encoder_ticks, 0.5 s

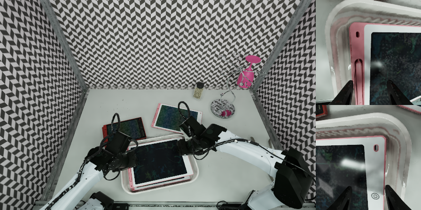R joints 46 90 68 -47 -5 37, 237 -40 110, 18 31 -93, 20 -94 -27, 50. L joints -28 53 44 -57 3 -43, 179 196 119, 30 -24 -92, 20 -93 30, 48. Camera -120 75 882, 63 0 -77, 1 -100 0
2569,3076,2817,1517,1994,2465,50,1726,2653,2546,1399,2080,1555,48

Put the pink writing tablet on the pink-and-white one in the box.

2597,3102,2812,1585,1970,2468,50,1720,2695,2525,1480,2093,1557,47
